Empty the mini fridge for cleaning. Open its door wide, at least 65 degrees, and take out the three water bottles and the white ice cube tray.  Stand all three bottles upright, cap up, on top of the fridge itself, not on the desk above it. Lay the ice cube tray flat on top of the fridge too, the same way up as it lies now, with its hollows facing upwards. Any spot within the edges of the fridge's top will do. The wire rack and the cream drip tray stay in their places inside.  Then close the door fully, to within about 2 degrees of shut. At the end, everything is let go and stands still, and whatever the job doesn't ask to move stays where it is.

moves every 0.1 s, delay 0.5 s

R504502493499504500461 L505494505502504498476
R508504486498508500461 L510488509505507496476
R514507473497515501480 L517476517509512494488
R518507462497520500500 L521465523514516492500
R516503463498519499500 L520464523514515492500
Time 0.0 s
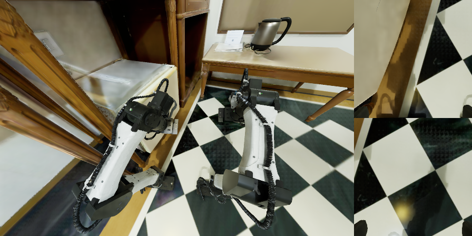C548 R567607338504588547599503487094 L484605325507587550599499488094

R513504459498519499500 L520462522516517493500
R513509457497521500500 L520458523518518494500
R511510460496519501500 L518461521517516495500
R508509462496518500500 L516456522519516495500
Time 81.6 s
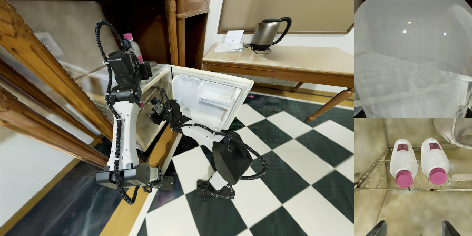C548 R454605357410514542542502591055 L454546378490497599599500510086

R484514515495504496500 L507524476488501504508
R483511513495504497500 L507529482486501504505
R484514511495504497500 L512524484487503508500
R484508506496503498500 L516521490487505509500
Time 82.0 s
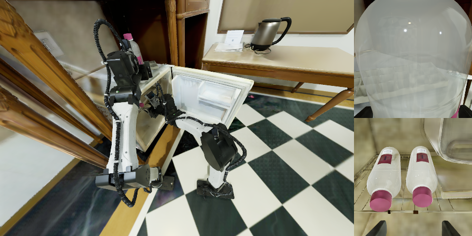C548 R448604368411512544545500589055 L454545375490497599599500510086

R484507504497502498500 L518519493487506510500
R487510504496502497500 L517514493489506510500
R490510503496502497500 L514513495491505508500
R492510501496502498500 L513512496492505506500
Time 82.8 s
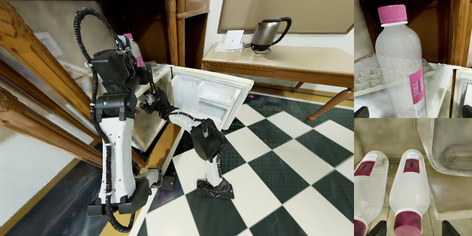C548 R440604377412513546546501589055 L460541360495497600599511506094

R495510500497502498500 L509513501493503503500
R494510500497502498500 L507512501493503503500
R494510499497502498500 L507513502493502503500
R495510499497502498500 L506515504492502503500
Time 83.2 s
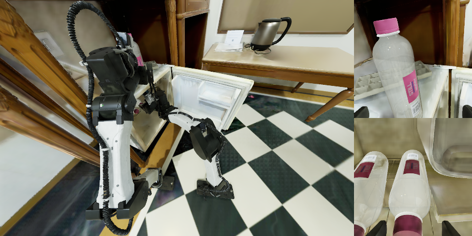C548 R439604377412513546546501589055 L462538357497495600599514503094

R496510499497502498500 L505517505492502502500
R496509499497502498500 L503517506492501502500
R496510499497502498500 L503518507491501502500
R496510499497503498500 L503518507491501502500
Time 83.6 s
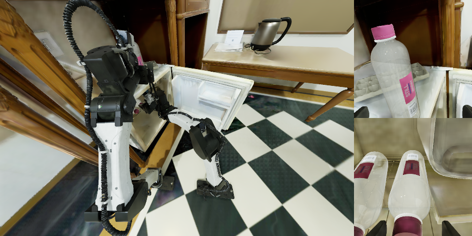C548 R439604377412513546546501589055 L463537355499494600599515502094

R496510499497503498500 L503518507491501502500
R496510499497502498500 L503519508491501502500
R496510499497502498500 L503519508491501502500
R496510499497502498500 L503518509492501501500
R497510499497502498500 L503517509493501501500
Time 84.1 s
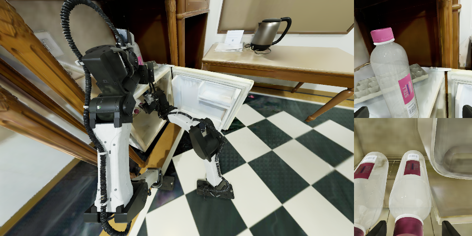C548 R439604377412513546546501589055 L464536355500493600599516501094

R497510499497502498500 L503516509493501501500
R496510499497502498500 L503516509493501501500
R496510499497502498500 L503516509493501501500
R497510499497502498500 L503516509493501501500
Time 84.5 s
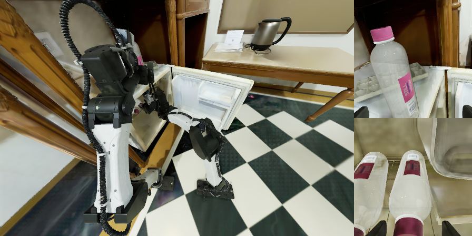C548 R439604377412513546546501589055 L464536354500495600599516501094

R496510499497502498500 L503516509493501501500
R496510499497502498500 L503515509494501501500
R497510499497502498500 L502511507495501501500
R497510499497502498500 L501507504
R496510499497502498500 L500503501
R497510499497502498500
R497510499497502498500
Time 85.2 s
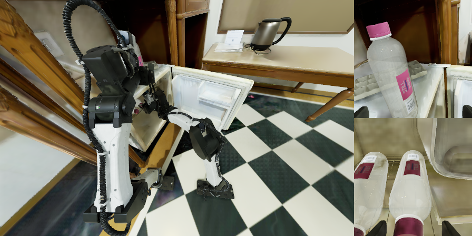C548 R439604377412513546546501589055 L464538355501497600599517500094

R497510499497502498500
R496510499497502498500
R497510499497502498500
R497509499497502498500
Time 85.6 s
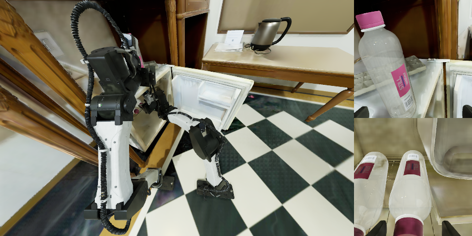C548 R439604377412513546546501589055 L465540356501501600598517499094

R498509500497502498500
R498509500497502498500
R497509499497502498500
R497509499497502498500
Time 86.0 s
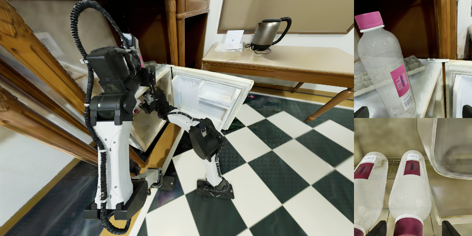C548 R438604377412513546547501588055 L465540356502501600598517498094

R498509499497501498500
R499509500497501498500
R499508500497501498500
R499508500497501498500
R499508500497501498500
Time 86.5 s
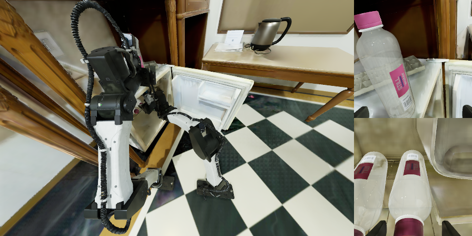C548 R438605377413513547547501588055 L465540356502501600598517498094

R500507500497501498500
R499507500
R499506500
R499506500
R499506500
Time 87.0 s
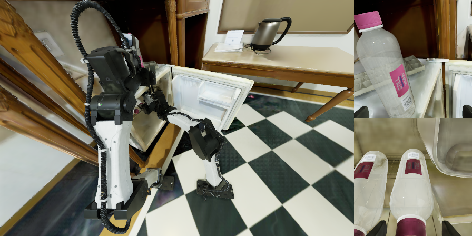C548 R438605377413514547547501588055 L465540356502501600598517498094

R499506500
R499506500
R500507500
R500507500
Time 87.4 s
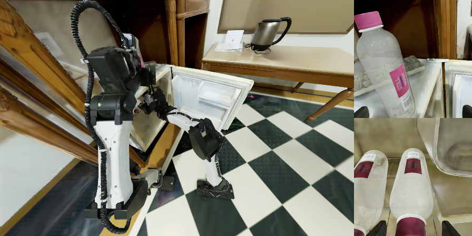C548 R438605377413515547547502588055 L465540356502501600598517498094

R499506500
R499506500
R499505500
R499505500
R499504499
R499504499
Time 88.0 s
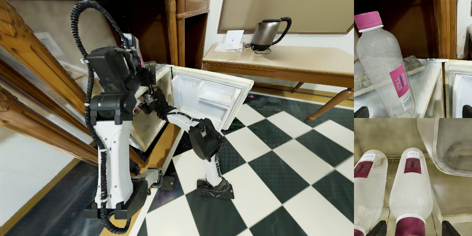C548 R438605377413515547548502588055 L465540356502501600598517498094

R499504499
R499504499
R499504499
R499503499
R500503500
R500502500
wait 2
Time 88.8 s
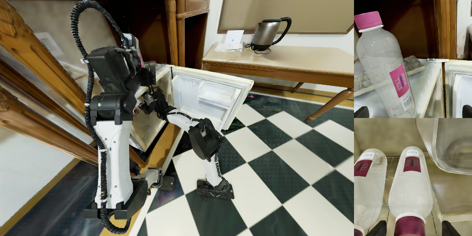C548 R438606377413516547548502588055 L465540356502501600598517498094

R498501501500500500489
R495501501500500500489
R496501501500500500494
R497500500
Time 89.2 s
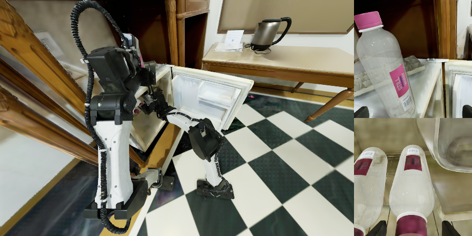C548 R438606377413516547548503588055 L465540356502501600598517498094

R499499500500500500460
R500498500501500500460
R500498500501500500471
R500498500501500500471
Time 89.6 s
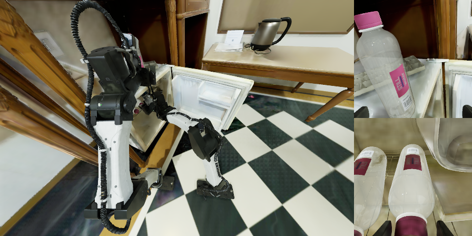C548 R437607377413517547548503588045 L465540356502501600598517498094

R500498500501500501471
R500489500503500502490
R500481499505500504490
R501472499507500506490
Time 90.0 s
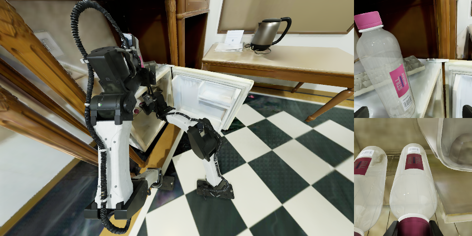C548 R436607377413517547548503588029 L465540356502501600598517498094

R501463499510500508490
R501464499509500508490
R501464499509500508490
R501465499509500508490
R501464499509500508490
R501464499509500508490
R501464499509500508490
R501465499509500508490
R501465499509500508490
R501465499509500507490
R501465499510500507490
R501465499510500507490
R501465499509500507490
R501465499509500507490
R501466499509500507490
R501466499509500507490
R501465499509500507490
R501466499509500507490
R501466499509500507490
R501466499509500507490
R501466499509500507490
R501466499509500507490
R501466499509500507490
R501467499509500507490
R501468499509500507490
R501469499509500507490
R501469499509500507490
R501469499509500507490
R508468495509499508490 L503500500501502504500
R516466491510498510490 L506500499501504508500
R528466484512498512490 L510500498502507513500
R539465475512497513490 L513500497502510517500
R541462473512496512490 L512500497503510516500
R543457473512496512490 L513500496503510517500
R542452471514495512490 L514500494504511518500
R538449468515494512490 L514500494504511517500
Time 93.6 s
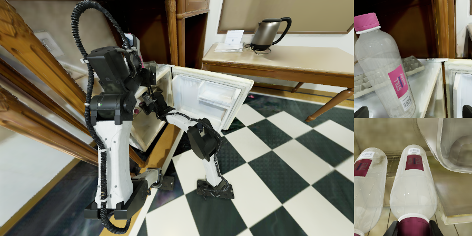C548 R437607377413515547548502588029 L466540356504501600598521496094

R539449465514493511490 L512500493505510517500
R541452463512493511490 L513501493505510516500
R544460461510493509490 L513501493506510517500
R533467468508494508490 L510501495505508513500
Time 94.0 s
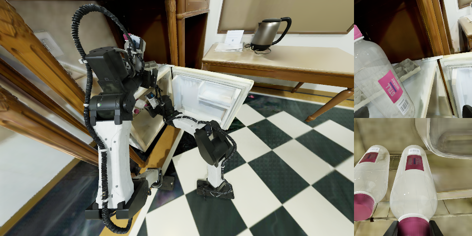C548 R448607372413511548549502587029 L468540356512501599593536488094

R533474470503494507490 L510500495505508513500
R535481469497493507490 L510500495506508513500
R543486466493492507490 L511501494506509514500
R536487471494493506490 L509501494505508512500
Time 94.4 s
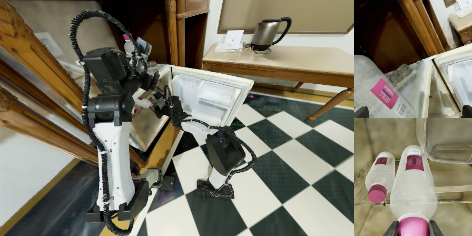C548 R459601366412505547547501588029 L471540354521501598584550482094

R535487470491494506490 L509500493506508512500
R534491469487494505490 L510501492507508513500
R539496466483494505490 L511501491508509515500
R530500472486494504490 L510501493506508512500
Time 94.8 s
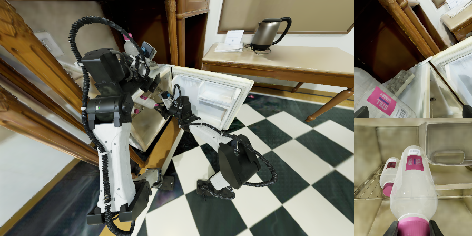C548 R469597360410502544545505589029 L473540353528500596576561478094

R530499475483496505490 L510501492507509514500
R530499476479497505490 L512502491508510516500
R526502477480497504490 L510502492507509514500
R529495476478499506490 L512503490509510516500
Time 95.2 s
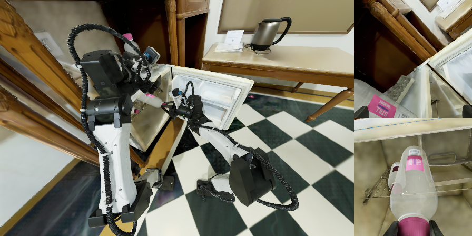C548 R481591355410500543543515589029 L475540352534500594566571476094

R529487475477499507490 L513504489510511517500
R522488477481498507490 L511504490508509514500
R522480473481498508490 L511503489510509516500
R523475468479498509490 L511504489512510518500
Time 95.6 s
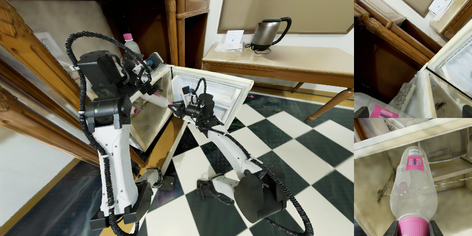C548 R491588350410501544542529586029 L477539350541499591554581476094

R517480470483497508490 L508505491509508515500
R517474473482499509490 L509511492510507516500
R515473477478499510490 L509516493512507519500
R516468485474499511490 L510525494512507520500
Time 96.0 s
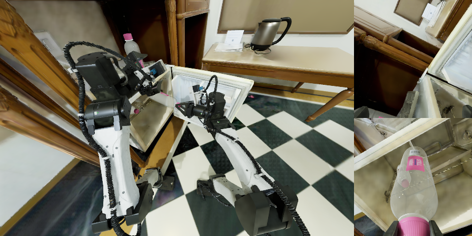C548 R500585348412504548544548576029 L480539347549498587540589479094

R516464491474499511490 L510528494512507520500
R510477496477498509490 L508524496509505516500
R507489499476497508490 L506519497506504511500
R506499500476497508490 L505514497504503507500
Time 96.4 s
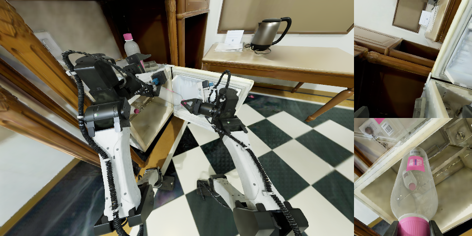C548 R507577343414505551542563566029 L482540345555498584524596487094

R507499501477498508490 L504515498502503504500
R506497500481498507490 L504514498501503503500
R503500498486497505490 L503511499500503502500
R501501497489496504490 L503508499
